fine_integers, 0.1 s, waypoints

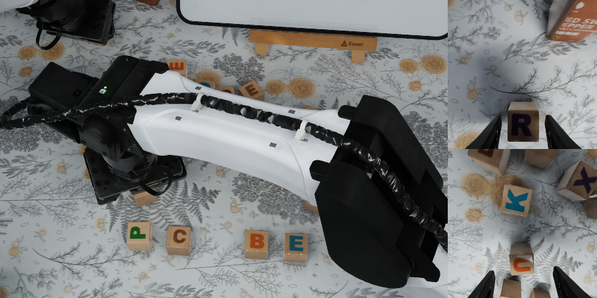R 228 142 55, 21 8 -97, 39 -92 1, 64. L 501 259 27, 44 -8 -90, -19 -98 0, 49. Camera -99 -1 724, 49 5 -87, 7 -100 -2
22799,14229,5508,-30257,-6160,-3524,6434,50150,25933,2747,30040,-2829,7042,4914

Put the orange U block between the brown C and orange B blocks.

22614,14420,3355,-30221,-6174,-3460,6496,50109,25935,2728,30003,-2802,7050,4996
